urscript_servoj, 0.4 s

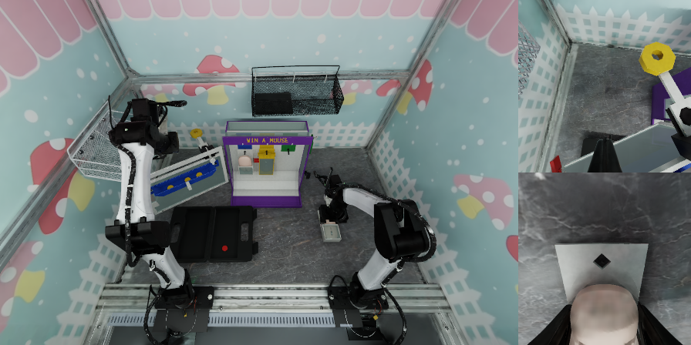R joints 10 99 58 -48 0 10, 287 -258 20, 1 0 -100, -1 -100 0, 56. L joints 7 103 128 -77 0 0, 419 357 343, 61 8 -78, 13 -99 -1, 0. Camera -126 37 881, 62 1 -78, 0 -100 -1
servoj([0.1670, 1.7319, 1.0139, -0.8377, 0.0009, 0.1711]) # right
rq_move(99) # right
servoj([0.1138, 1.7938, 2.2406, -1.3470, -0.0033, 0.0055]) # left
rq_move(255) # left

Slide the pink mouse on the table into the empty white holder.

servoj([0.1677, 1.7330, 1.0119, -0.8552, -0.0031, 0.1630]) # right
rq_move(126) # right
